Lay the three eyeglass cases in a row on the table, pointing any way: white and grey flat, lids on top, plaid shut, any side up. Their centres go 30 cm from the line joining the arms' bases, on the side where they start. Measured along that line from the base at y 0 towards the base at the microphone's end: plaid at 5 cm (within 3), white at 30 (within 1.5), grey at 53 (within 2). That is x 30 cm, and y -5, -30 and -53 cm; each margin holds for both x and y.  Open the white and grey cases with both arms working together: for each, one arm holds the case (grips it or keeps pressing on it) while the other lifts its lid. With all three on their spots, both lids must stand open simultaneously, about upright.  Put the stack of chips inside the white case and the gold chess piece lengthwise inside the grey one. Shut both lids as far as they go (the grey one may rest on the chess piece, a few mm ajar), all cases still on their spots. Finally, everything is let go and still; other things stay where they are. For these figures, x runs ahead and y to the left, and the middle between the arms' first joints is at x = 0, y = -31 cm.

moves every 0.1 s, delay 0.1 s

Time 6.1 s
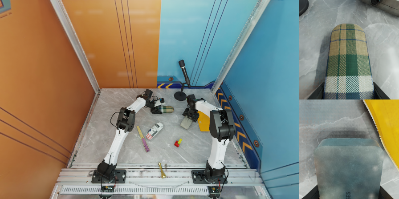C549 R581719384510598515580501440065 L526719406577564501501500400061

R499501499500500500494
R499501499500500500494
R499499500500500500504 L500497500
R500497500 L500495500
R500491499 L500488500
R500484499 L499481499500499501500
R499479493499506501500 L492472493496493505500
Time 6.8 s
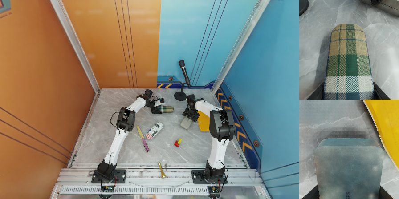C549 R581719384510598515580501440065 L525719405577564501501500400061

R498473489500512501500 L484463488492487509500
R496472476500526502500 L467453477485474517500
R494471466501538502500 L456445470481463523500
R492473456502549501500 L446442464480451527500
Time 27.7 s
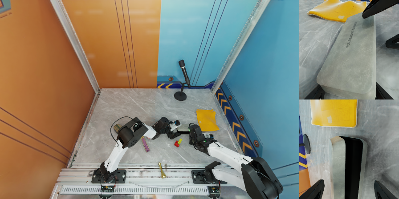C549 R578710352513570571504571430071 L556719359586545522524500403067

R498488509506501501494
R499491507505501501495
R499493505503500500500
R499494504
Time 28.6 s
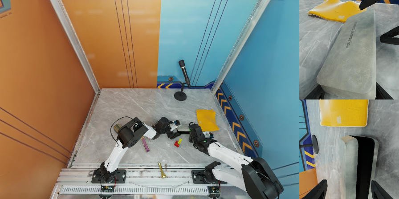C549 R578707354514566574502574433064 L556719359586545522525500403067

R499498501
hold
hold
hold
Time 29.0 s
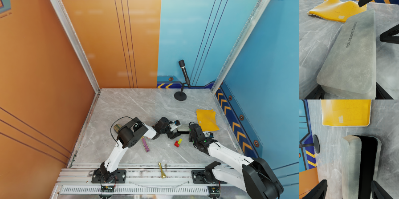C549 R578706355513565575502575434064 L556719359586545522525500403067

R500502499
R500502499
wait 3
R500501501
R500501503
R499500508
R499500512
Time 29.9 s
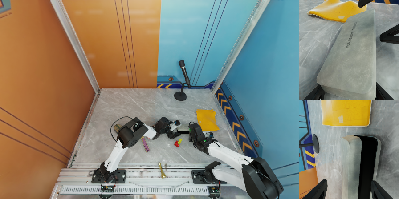C549 R577707355514566574504574433064 L556719359586545522525500403067

R498499514502500501490
R499500515504500502490
R498501510506500503476
R498502507506500503481
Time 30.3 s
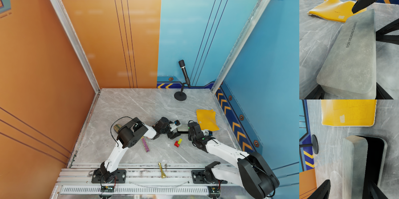C549 R577708358515565574504575433046 L556719359586545522525500403067

R499504502506499503472
R499503501507500502482
R498500502507500502484
R499497504506500502491
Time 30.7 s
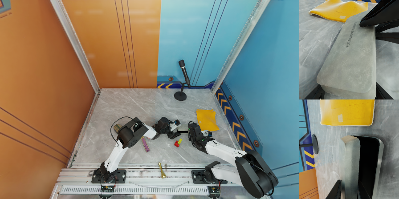C549 R578710358514564576503576435021 L556719359586545523526499403067

R499496506500500501491
R498495507494499500492
R497493511485499500490
R495491514477498500490
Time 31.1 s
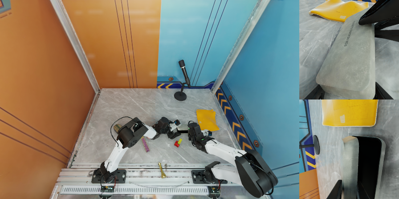C549 R578708359515566574503574433020 L556719359586545523526499404067

R495492514471498500490
R495497511467498501500 L500501497
R495501508464498501500 L501500497
R495502508464498502500 L501500496
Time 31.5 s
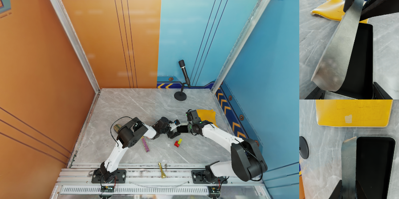C549 R577704366518585549505549413016 L556719360586545524527501404066

R495503507467499503500 L501500496
R495504505470500503507 L501501496
R495504502478500504500 L501500496
R495503499484501504500 L501500496
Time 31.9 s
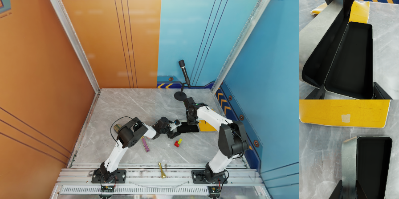C549 R577704370520596522506521402016 L556719360586545524527501404066

R495503496491501504500 L501500496
R495502496495501504500 L501500497
R495502497497501504500
R495502499498501504500
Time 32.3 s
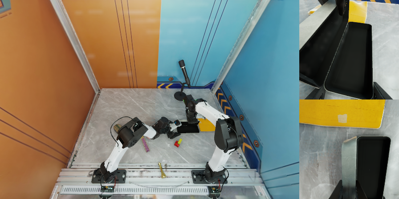C549 R577704370519597513505513401016 L556719359586545522524501403066

R495502500499501504500
R495502500499501504500
R495502500499500503500
R496502500
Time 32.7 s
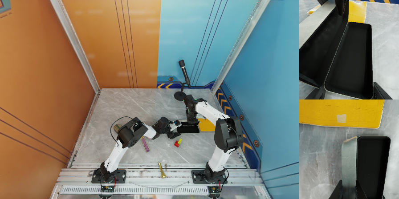C549 R577704370519597512504512401016 L556719359587545522524501403066

R496502500
R496502499
R496502499
R496502499
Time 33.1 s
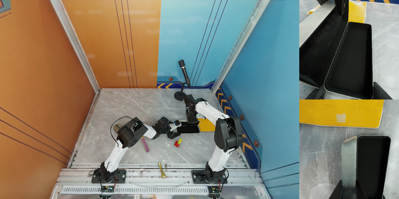C549 R577704370518598512504511401016 L556719359587545522524501403066

R496502499
R496502499
R497502499
R497502499
R497502499
R497501499500500502534 L500500501500499500517
R497501500500500501534 L500500501500499500517
R504497499500501497520 L498499503500499500510
R514494498500502493500 L493498509
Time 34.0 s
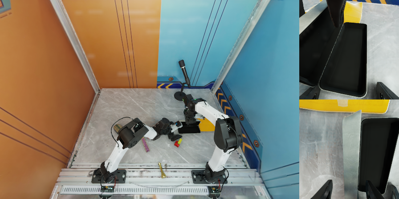C549 R572704370509599513505512401049 L558719356587545520522500402082

R516486498500502492500 L490496510
R516479498500502492500 L488493507
R516472498500497493500 L486486507
R516469497499492493500 L484479507
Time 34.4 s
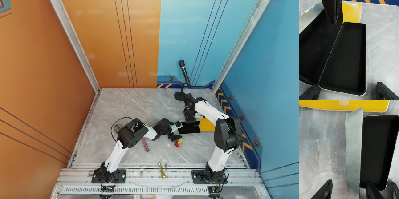C549 R571702371509599513505513401049 L557719356587545519522500402082

R515471495498478494507 L485470509501497501500
R514472494498466495507 L486461511501496500500
R514475494499453495510 L479455513500493503500
R514475496501445496507 L471449515499489505500
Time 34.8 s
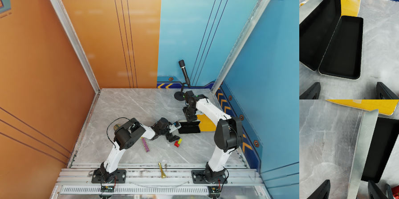C549 R570697371503599512531510405058 L552718353584552516523494403082

R512474498505438496510 L454449517496482513500
R510475500507435496506 L439455518493476521500
R509476501511433495509 L425466516489472529500
R508478501513432495507 L416475514487470534500
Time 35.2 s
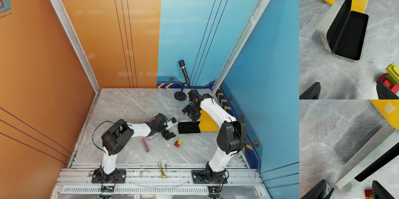C549 R570692371491599514578516439070 L537708352569569521539489409082

R508480500514438494508 L418477514488472535500
R509483500515443493505 L420477512490475534500
R509487499513457493500 L436478510495481527500
R510490499511468493500 L450479509498486520500
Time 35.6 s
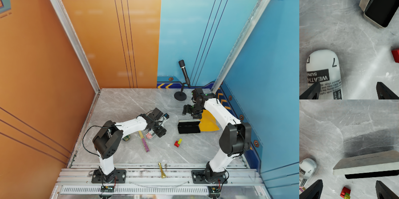C549 R568688372481596518597521492078 L516706353536591519562492422082

R512492499508481493500 L468478510503491512500
R513493499507489494500 L482475514506494505500
R514494499505495494500 L492474519509496500500
R515494498504498494500 L497473521510496497500
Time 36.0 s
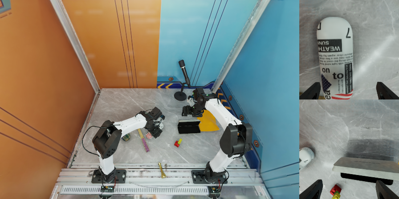C549 R568688372478596518597521509078 L509708349523596514566495425082

R515493499504500494500 L500472523511497496500
R515493499504500495500 L501472523511497496500
R514494499503501495500 L501474521510498496500
R510497499502501496500 L502482514507499497500
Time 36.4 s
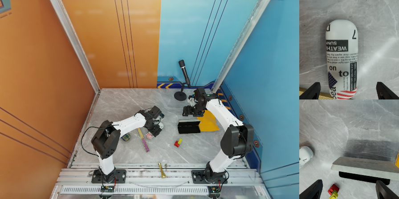C549 R570686372480596521598519510078 L508703353524595520568498427082

R505501499501501497500 L502492507504500498500
R502502499 L502500503
L502502501
L501502500
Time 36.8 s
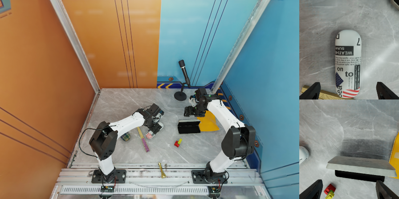C549 R571686371482596521598516510078 L508700355525594523569499428082

R499499501 L501502499
R499499501 L500503499
L499503498
L499503498
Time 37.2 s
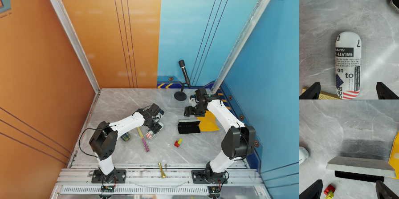C549 R572686371482596522598516510078 L509700355526593524569500427082

L499503498
L499503498
L499503498
R500501500500496499500 L499509499496500504500
R501502500500491498500 L500515500494501507500
R504505499500478496500 L501528502490501510500
R506508499500467494500 L502538503488501513500
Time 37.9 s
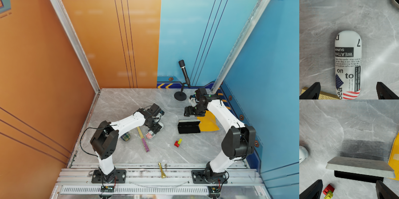C549 R572686371482596522598514516078 L509703356523595521568500427082

R509512498501454493494 L501542502490501511500
R509516498501444492494 L500540500493501509500
R508517498501437493488 L499530499496501506500
R507517497502434494490 L501524501498500503500
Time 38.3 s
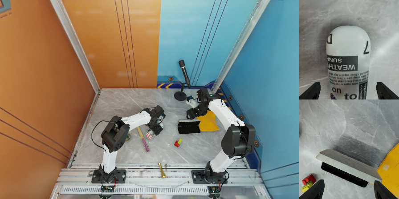C549 R576689371482597517582505558069 L509715356514598512568499426082

R506516497503432497488 L502518501
R506516496503431498493 L501515499
R504518496503437500492 L499513498499500502494
R501521495502442502500 L498512497498500503494
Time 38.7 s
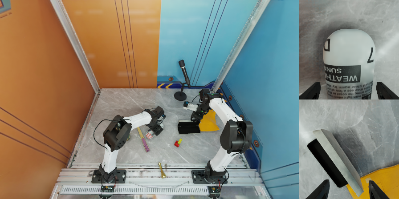C549 R579693372480597510533497594056 L510717358515598513568499426080

R497524494501456503500 L498511497498500503488
R494527494499467504500 L498510497498500503488
R492527494497480504500 L498510497498500503488
R492527495496488503500 L499508497498500503488
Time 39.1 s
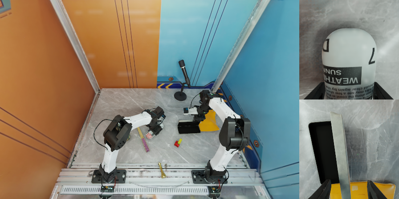C549 R579698372477597506498493600053 L510719357514598512568499426063

R493522495496494503500 L499505498499500502488
R494517495496496503500 L499501499500500501488
R495513495495498503500 L499502499500500501494
R495511495495498503500 L499501499500500501494
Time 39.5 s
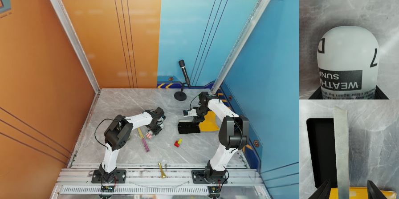C549 R579701372477597507494492600053 L510719357514598512568499426058

R495511494494498503494 L499501500500500501494
R495511493494498503494 L498501500500499501504
R495510493494499503488 L498501500
R497506494496499502488 L498501500
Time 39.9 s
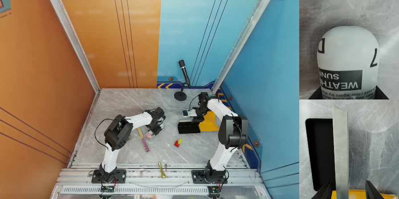C549 R578703372475597504493494600044 L510719357514598512568499426058

R498502494497500501488
R499501495498500501488 L499501500
R499501497498500500488
R500500498499500500488
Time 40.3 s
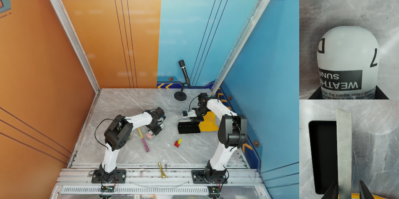C549 R578704370474597502493496600025 L510719357513598512568500426058

R500500500500500500488
R500500501500500500489
R500500502501500500493
R500500501501500500494
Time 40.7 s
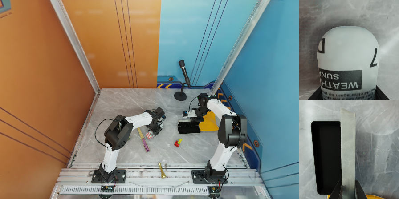C549 R578704370474597501493497600016 L510719357513598512568500426058

R500500502501500500494
R500500501501500500504 L500499499
R499500501 L500497499
R497500501 L500490500
R495500501 L500483500499501500500
R492500500 L502478500499509500500
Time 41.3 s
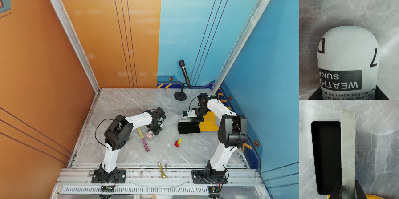C549 R578704370474597501493497600016 L510719357512599512568501426058

R489500500 L504473500500516499500
R490500499 L509474502501533497500
R490500498 L512477503501546496500
R493500498 L513484503500553495500
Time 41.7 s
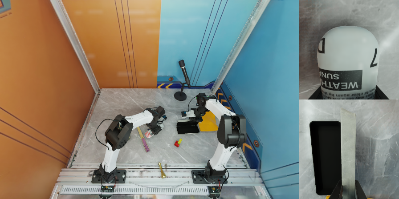C549 R575704370474596502491496600016 L509716357509599508550502414058

R494500498 L513489501499555494500
R496499498 L512495499499545493500
R497500498 L511497498500535492500
R498500498 L511498499500523492500
